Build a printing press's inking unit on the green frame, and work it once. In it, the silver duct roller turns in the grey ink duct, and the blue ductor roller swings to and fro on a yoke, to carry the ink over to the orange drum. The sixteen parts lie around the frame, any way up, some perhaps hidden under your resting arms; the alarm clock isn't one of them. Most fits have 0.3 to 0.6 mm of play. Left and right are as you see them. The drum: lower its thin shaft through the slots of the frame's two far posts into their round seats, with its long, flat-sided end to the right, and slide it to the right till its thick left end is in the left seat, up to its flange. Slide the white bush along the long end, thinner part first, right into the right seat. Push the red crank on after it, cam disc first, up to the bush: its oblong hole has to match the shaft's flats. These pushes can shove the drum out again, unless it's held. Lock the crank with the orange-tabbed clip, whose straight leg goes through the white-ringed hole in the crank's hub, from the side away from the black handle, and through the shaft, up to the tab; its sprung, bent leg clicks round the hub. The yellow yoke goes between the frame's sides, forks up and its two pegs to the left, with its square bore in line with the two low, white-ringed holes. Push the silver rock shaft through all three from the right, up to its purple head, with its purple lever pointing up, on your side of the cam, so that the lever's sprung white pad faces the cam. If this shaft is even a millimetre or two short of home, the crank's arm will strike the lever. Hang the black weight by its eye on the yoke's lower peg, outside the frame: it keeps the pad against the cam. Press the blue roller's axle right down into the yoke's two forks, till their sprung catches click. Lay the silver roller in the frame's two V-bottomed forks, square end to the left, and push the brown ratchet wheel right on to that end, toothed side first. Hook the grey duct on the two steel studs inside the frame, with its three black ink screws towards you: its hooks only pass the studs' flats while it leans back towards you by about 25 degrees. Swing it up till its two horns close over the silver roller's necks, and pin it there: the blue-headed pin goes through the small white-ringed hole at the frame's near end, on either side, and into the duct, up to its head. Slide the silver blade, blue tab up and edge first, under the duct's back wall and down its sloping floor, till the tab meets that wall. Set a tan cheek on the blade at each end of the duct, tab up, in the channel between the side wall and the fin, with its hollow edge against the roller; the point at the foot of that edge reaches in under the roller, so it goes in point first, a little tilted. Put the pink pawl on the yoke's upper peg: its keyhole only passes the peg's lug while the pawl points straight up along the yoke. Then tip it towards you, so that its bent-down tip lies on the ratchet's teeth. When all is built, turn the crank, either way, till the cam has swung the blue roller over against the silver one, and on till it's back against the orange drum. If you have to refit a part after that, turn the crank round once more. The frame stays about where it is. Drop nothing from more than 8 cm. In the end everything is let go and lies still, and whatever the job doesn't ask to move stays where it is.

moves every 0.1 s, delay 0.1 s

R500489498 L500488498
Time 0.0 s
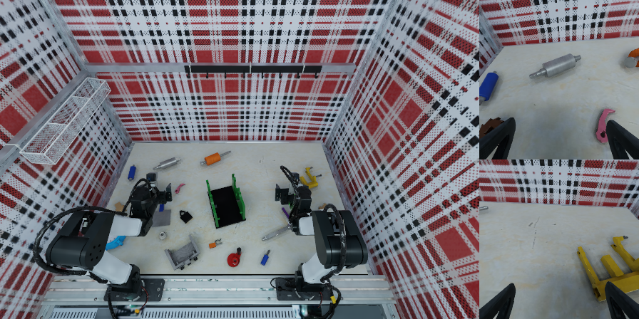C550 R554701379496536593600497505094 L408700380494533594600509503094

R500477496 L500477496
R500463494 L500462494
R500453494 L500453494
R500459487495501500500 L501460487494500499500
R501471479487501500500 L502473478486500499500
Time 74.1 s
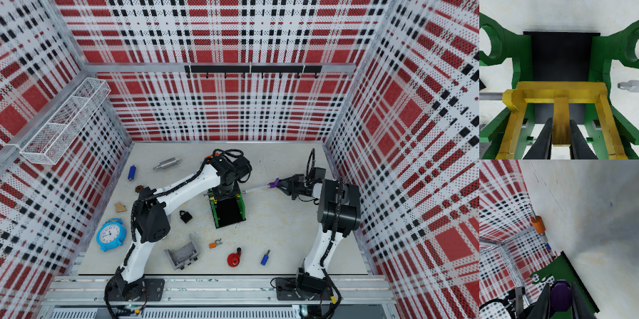C550 R543707384419538545514587452020 L484694360493597522595501530016

L501506501492501497490
L501506502492501497490
L501507501492502497490
L501507499492502496490
L501504498493502497490
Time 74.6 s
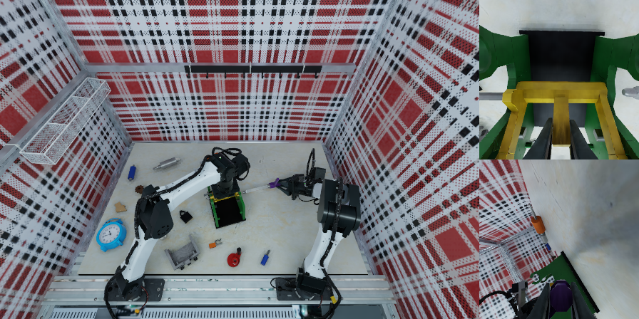C550 R543707384419538545514587452020 L484697362494599515595501530016

L502501497495501497490
L502499497496501498490
L502499496497501498490
L502498496497501498490
L502499497497501498490
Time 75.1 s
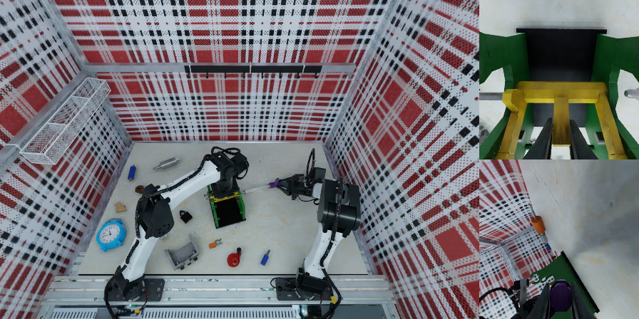C550 R543707384419538545514587452020 L484698362495599513596501529016

L502498497497501498490
L502498497497501498490
L502498497497501498490
L502499497497501498490
L502499497497501498490
L502499497
L502499498
L502499498
L501499499
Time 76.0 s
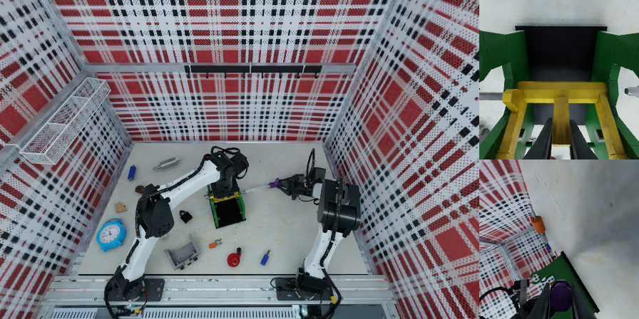C550 R543707384419538545514587452020 L484697361496599512596500529016

hold
hold
hold
hold
hold
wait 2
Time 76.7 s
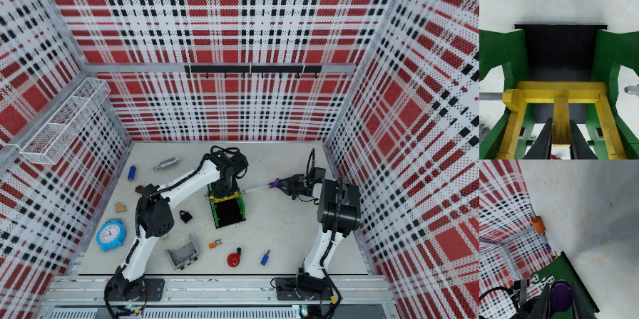C550 R543707384419538545514587452020 L484697361497599511596500529016

hold
L501501499
L500502498500500501490
L500502498
L500502498
L500502498
L500502498
L499502499
L499502499
L499502499
L499502499
L499502499
L499502499
L499502499
L499501499
L499502500
L499502500
L499501500
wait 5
R498499500501499501490
R495499499502498502490
R493499498502498502490
R492499497502499502490
R491500495
R492501494499499503490
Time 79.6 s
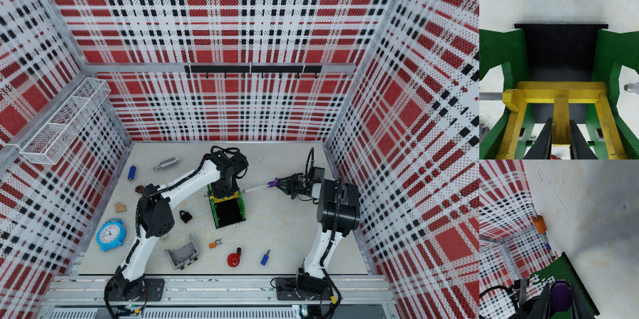C550 R541707384419537546514588455020 L484698361497599510596500529016

R492499494
R493498495
R494499494
R496499494
R497499495
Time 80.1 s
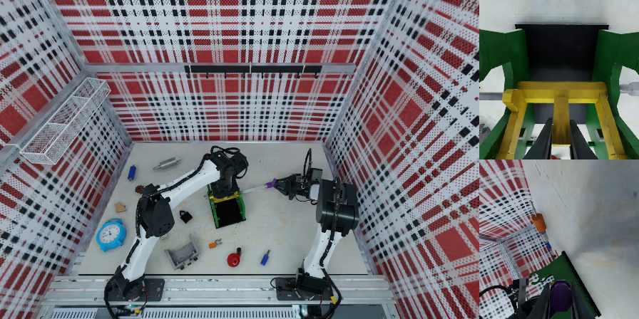C550 R539707384418536545514588455020 L484698361496599510596501529016

R498498495
R498498495
R498499495
R498499495
R498499495
R498499495
R498499495
R498498496
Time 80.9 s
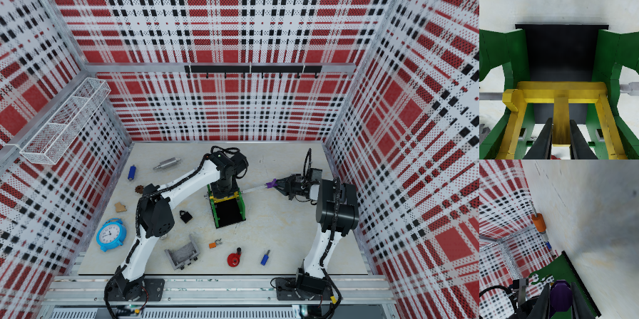C550 R539708383418536545513588454020 L484698361496599511596501529016

R498496497
R499495499
R499495499
R499495499
R499495499
R499495499
R499495499
R499495499
R499495499
R499495499
R499495500
R499495500
R499495500
R499495500
R498493500
R498492500
R498493500
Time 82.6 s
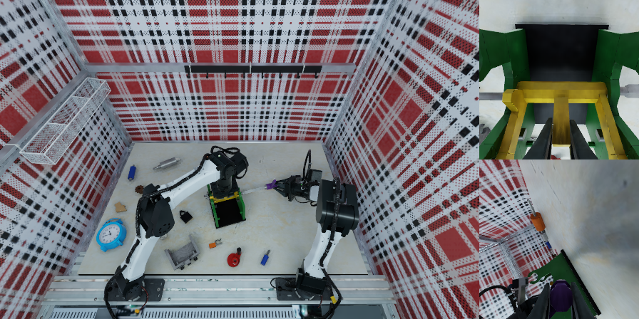C550 R539707383418536545513588454020 L484698361496599511596501529016

R498495500
R499497499
R499498499
R499498500
R499498500
R500498500
R500498500
R500498500
R500498500
R500498500
R500498500
R500498500
R500498500
R500498500
R500498500
hold
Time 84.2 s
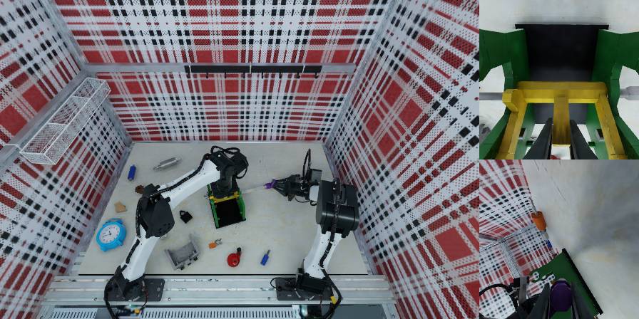C550 R538706382418535545513588454020 L484698361496599510596501529016

hold
R498500500
R496500499
R495500498
R495500499
R495500500
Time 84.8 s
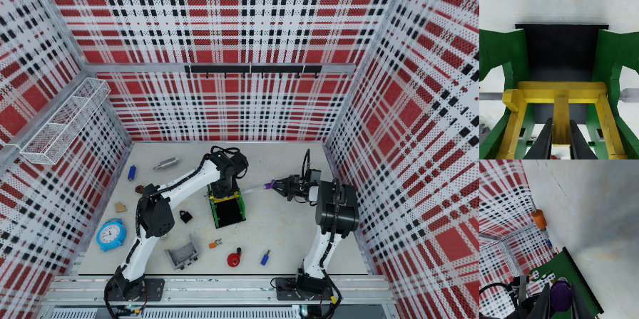C550 R537706382417535544513588454020 L484698361496599510596501529016

R496501500
R495501500
R494500500
R497500502
R499500502
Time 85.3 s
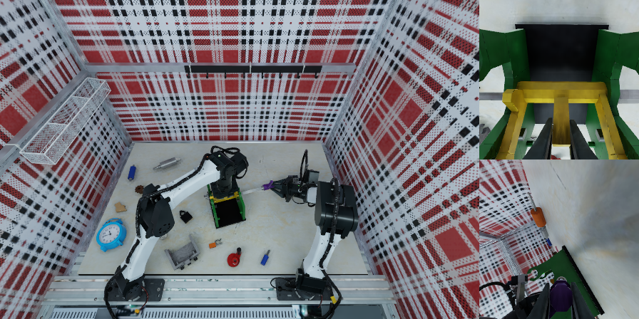C550 R535707381417535544513588455020 L484698361496599510596501529016

R499500502
R499500502
R499500502
R499501502
R500500502
R499500502
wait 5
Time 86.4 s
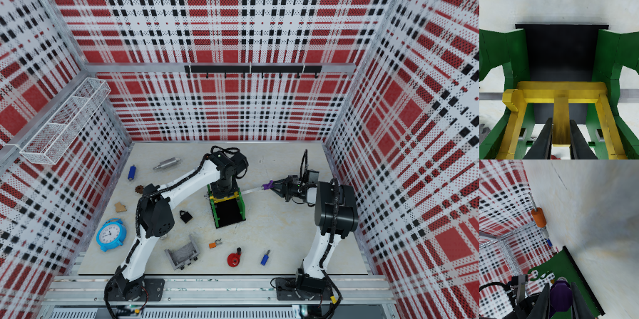C550 R535706381417535545512588455020 L484698361496599510596501529016

R498501501
R497501500
R496501499
R496501498
R495500498
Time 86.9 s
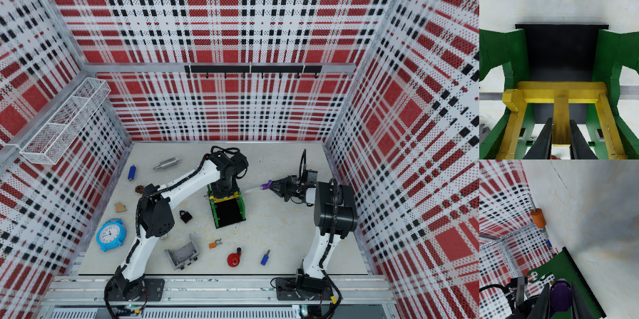C550 R534707381418536545513588454020 L484698361496599510596501529016

R495500498
R496499499
R496499499
R498498501
hold
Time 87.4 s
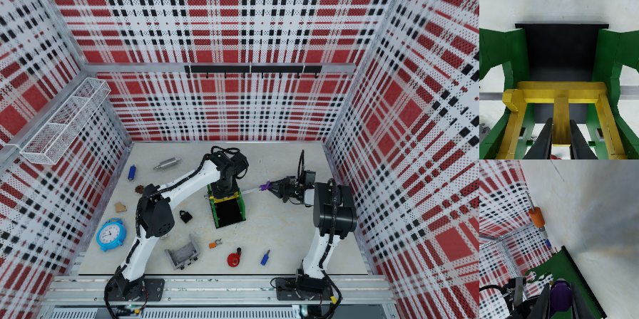C550 R532707380418536544513588454020 L484698361496599510596501529016

R502498501
R502498501
R502498501
R502499501
R502499501
R502498501
R501499501
R502499501
R502499501
R501499501
R502499501
R502499501
R502499501
R501499501
R502499501
R501499501
hold
R502498501
R502499501
R501499501
R501499501
R500499500
R498499500
R497499499
R495499499
R494499499
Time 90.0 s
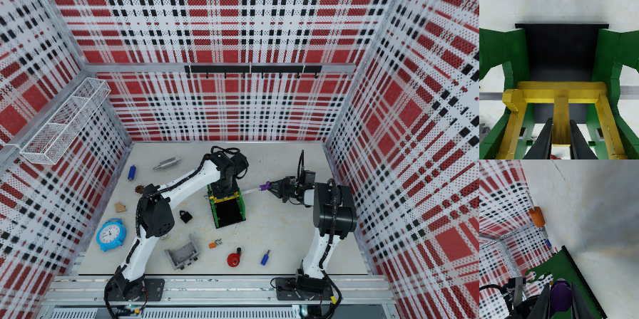C550 R532707380418535545513588454020 L484698361496599510596501529016

R493499499
R493499499
R493500498
R494499499
R494499500
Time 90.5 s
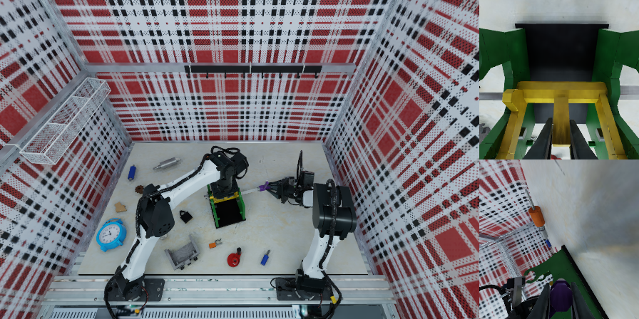C550 R531707380418536546513588454020 L484698361496599510596501529016

R494499500
R494499500
R494499500
R494499500
R494499500
R495499500
R496499500
R502499501
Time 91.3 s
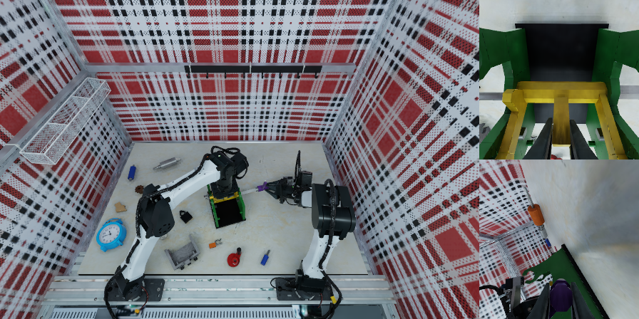C550 R528707379418536544513588454020 L484697361496599510596501529016

R504499501
R504499501
R504499501
R504499501
R504499501
R504499501
R504499501
R504499501
R503499501
R503499501
R503499500
R504499501
R503499501
R503499501
R503500500
R503499501 L500500500500500500514
R503499501 L500501500500500500511
R503499501 L500501500500500500509
R504500501
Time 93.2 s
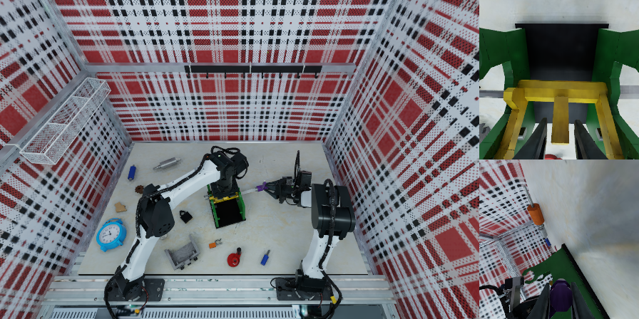C550 R528707379418536544513588454020 L484697361496599510596501529027

R503500501
R502499500
R502499500
R502499500
R502500500
R502499500
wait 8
R501498500497500498490 L500491499
R500497499494499495490 L500485498
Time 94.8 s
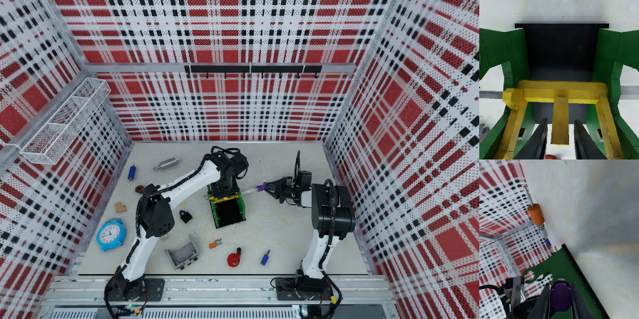C550 R528707379418536544513588454020 L484698361496599510596501529026

R499497499493499494490 L500480497
R498498500495499495490 L500480498
R497500499496499497490 L499485496
R497501500 L499489495
R497501500 L499494495
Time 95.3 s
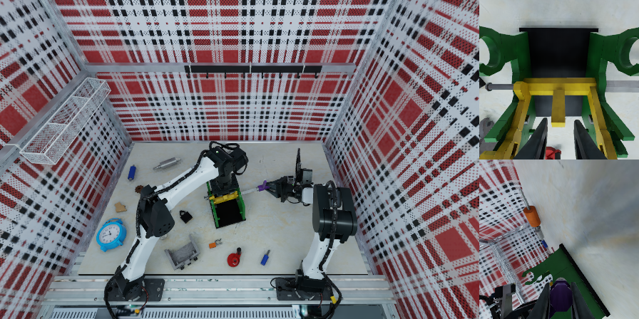C550 R529706379420542542517585449020 L484690361498599512596499529026

R496501500 L500494495
R496501500 L500494496
R496501500 L501492496
R497500500 L500493496
R497500500 L500496496
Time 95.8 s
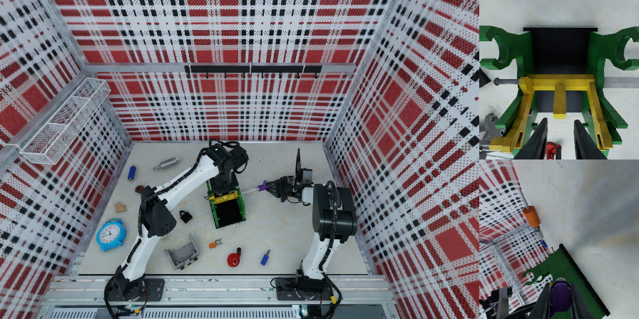C550 R529706379420542542517584449020 L484687361497599512596499529026

R497501500 L500499496
R497501500 L501500497
R497501500 L502500498
R497500500 L502500498
R497501500 L502500498
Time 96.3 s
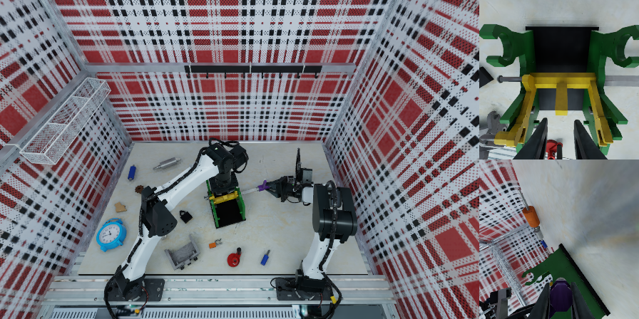C550 R529706379420542542517584449020 L483687360496599511596500529026

R497500500 L502500498
R497500500 L502500498
R497500500 L502500498
R497500500 L502500498
R497500500
R497500500
R498501500
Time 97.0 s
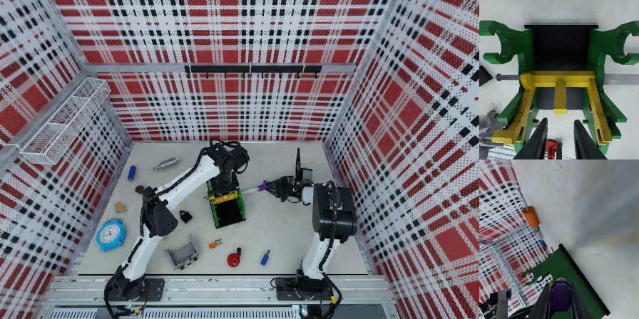C550 R529706379420543542518584449020 L484687360496599510596501529026

R498501500
hold
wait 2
R497501499
R495501498
R494501497
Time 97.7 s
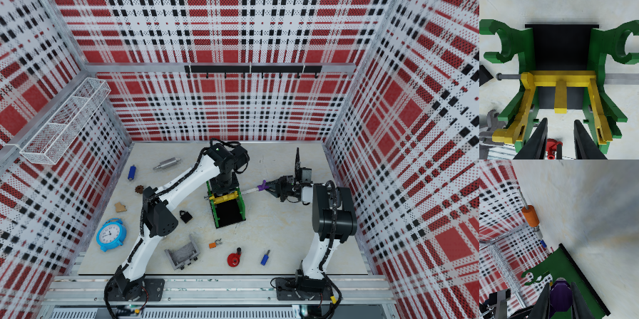C550 R528706379420543541519584449020 L484687360496599510596501529026

R494501497
R494501496500500501490
R494502496
R494502495
R493502495499501502490
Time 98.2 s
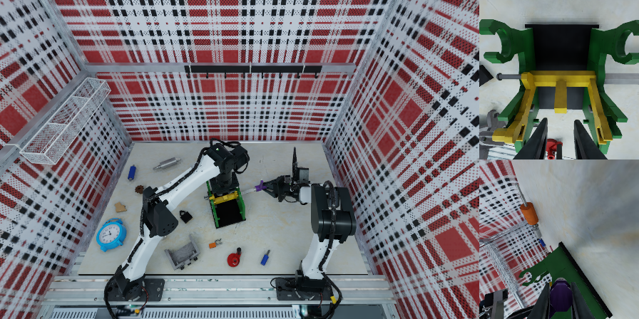C550 R526706379419543540520584450020 L484687360496599510596501529026

R493502494
R493502494
R493502494499501503490
R492502494499500503490
R491502493499500503490
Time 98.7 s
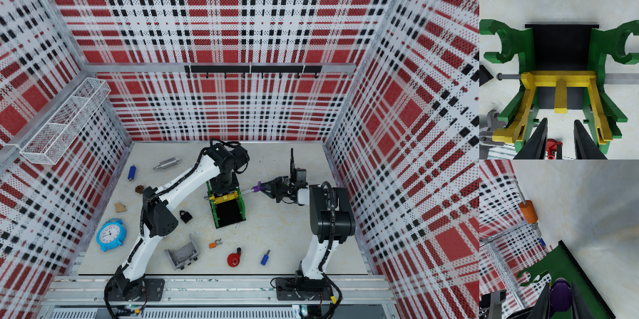C550 R523706378419543541519584449020 L484687360496599510596501529026

R491502493
R491502493499500503490
R491501493499500503490
R490501493499500503490
R488501492499500503490
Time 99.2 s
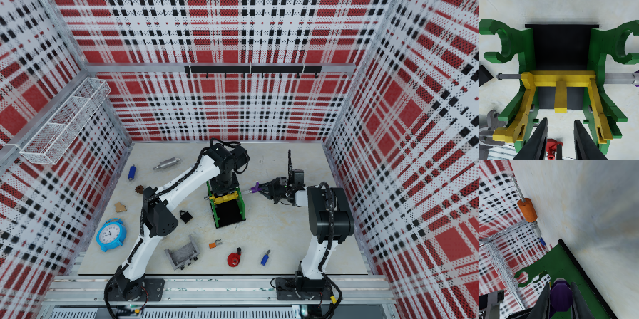C550 R520707377419542541518584449020 L484687360496599510596501529026

R490501493499500503490
R491501493499500503490
R491501493499500503490
R492501493499500503490
R491500493
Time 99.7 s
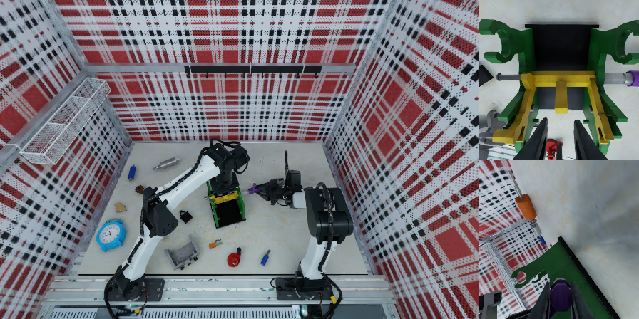C550 R517707376419542540517584449020 L484687360496599510596501529026

R491500493
R491500493
R491500493
R491500493
R492500493
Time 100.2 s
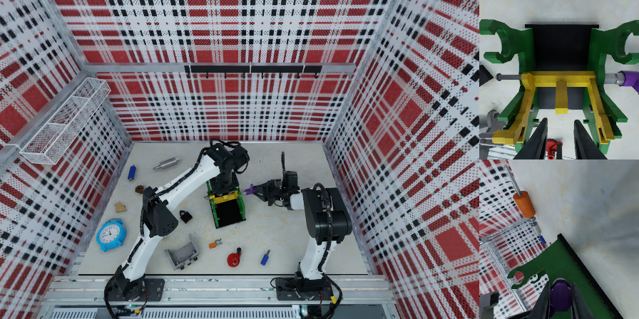C550 R514707375419542540517584448020 L484687360496599510596501529026

R492501493500500503490
R491501493500500503490
R493500494
R492500494
R492500494500501502490
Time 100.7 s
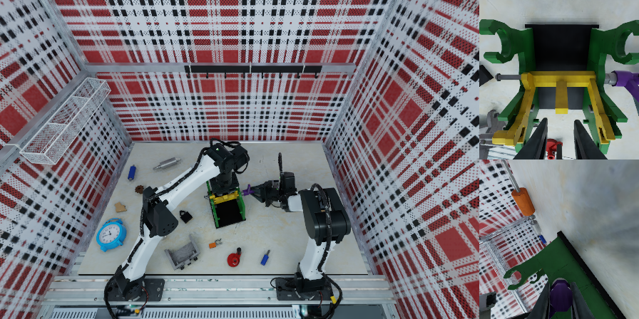C550 R511707374418541540516584448020 L484687360496599510596501529026

R494501495
R497500496
R499500497
R500500497
R500500497
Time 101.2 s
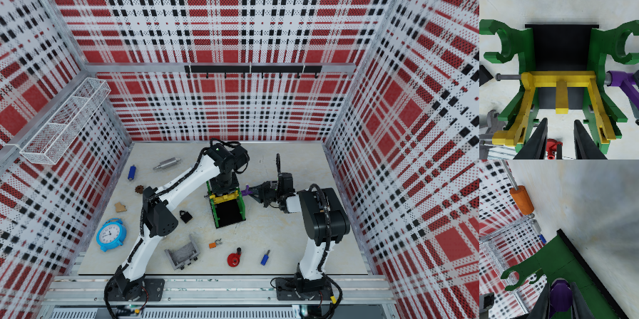C550 R510707373418541541516583447020 L484687360496599510596501529026

R500500497
R500500497
R500500497
R500500497
R500500497
R500500498
R500500498
R500500498
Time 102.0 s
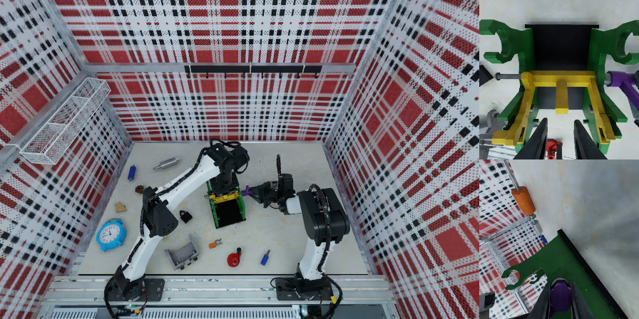C550 R510707373419540542515584448020 L484687360496599510596501529026

R500500498
R500500498
R500500498
R500500498
R500500498
R498500497
R496500496
R495500496499498501490
R493500495
R492500495499497501490
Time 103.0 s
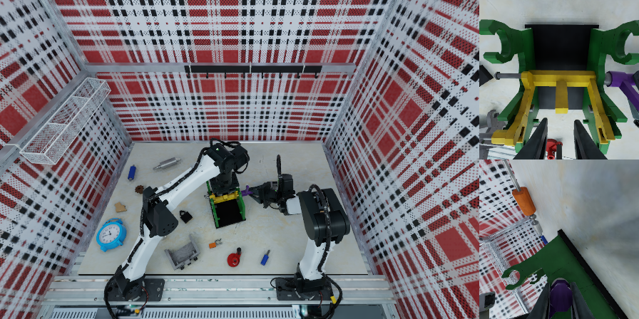C550 R510707373419540543514584448020 L484687360496599510596501529026

R491500494499497501490
R490499493499497501490
R490499493499497501490
R489499493499497501490
R489499493499497501490
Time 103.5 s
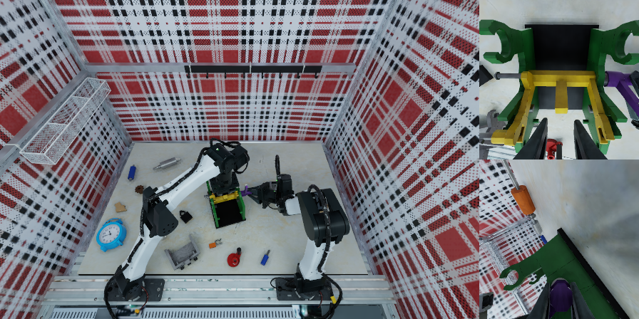C550 R508707373419540542515584448020 L484687360496599510596501529026

R488499492499496501490
R487499492499496501490
R486499491499496501490
R485499491499496501490
R486499491499496501490
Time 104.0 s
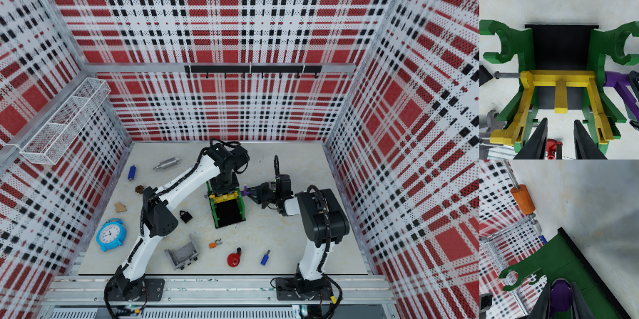C550 R507707372419541543515584448020 L484687360496599510596501529026

R490500492499496502490
R492500493499496502490
R492500493499496502490
R492500493499496502490
R492500493499496502490
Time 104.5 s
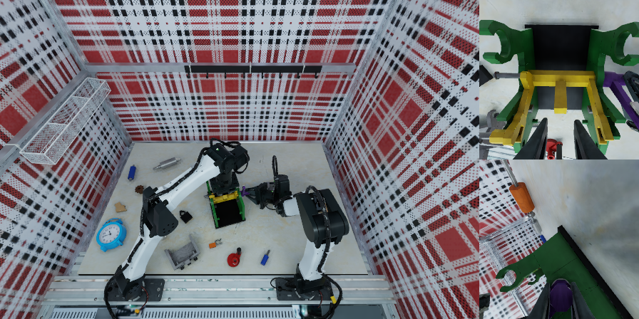C550 R506707372419541543515584448020 L484687360496599510596501529026

R492500493499496501490
R492500493499496501490
R491500493497496500490
R491500493496497499490
R490503491494496499490
R490505489492495498490
R488504486493493500490
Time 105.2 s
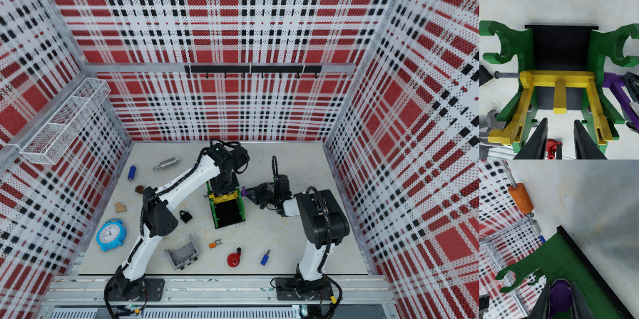C550 R506707371420542542515583446020 L484687360496599510596501529026

R486503483493491501490
R484498484497491503490
R483493485499490505490
R484489490503492506490
R486485495506493507490
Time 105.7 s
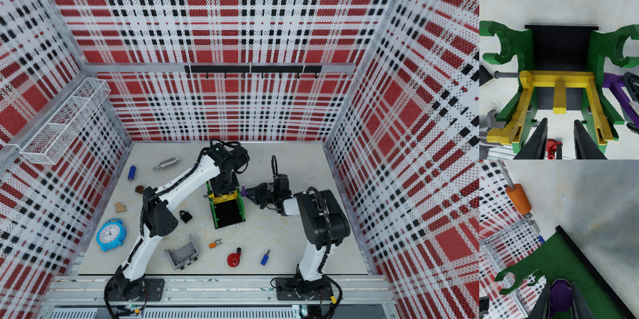C550 R506707371420543542515582445020 L484687360496599510596501529026

R489487500508496506490
R492488504509498505490
R493493505509499503490
R495498505508499501490
R494501502505498501490
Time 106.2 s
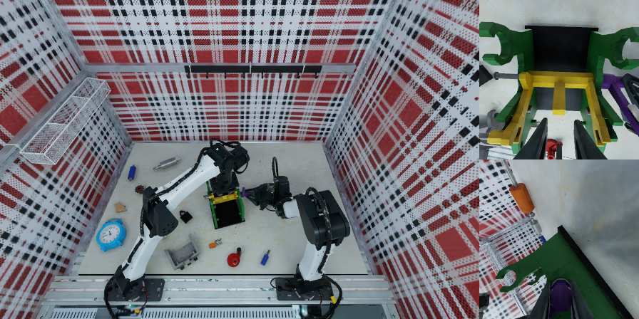C550 R506707371420540544514584448020 L484687360496599510596501529026

R493504499503497501490
R493506497502496500490
R491504495500494501490
R489502492499493502490
R489500494498493502490
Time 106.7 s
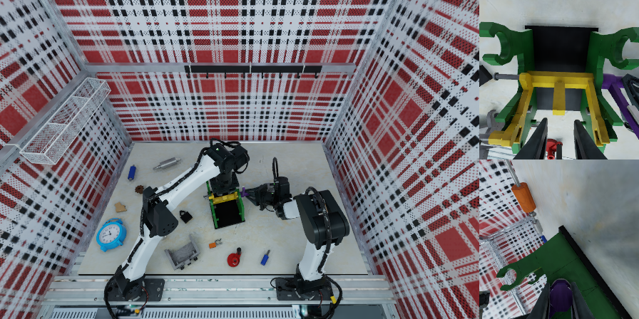C550 R506707371420540545514585449020 L484687360496599510596501529026

R489498496497494501490
R489498496497494501490
R489498496497494501490
R489497496498494502490
R489497496499494502490
R489497496499494502490
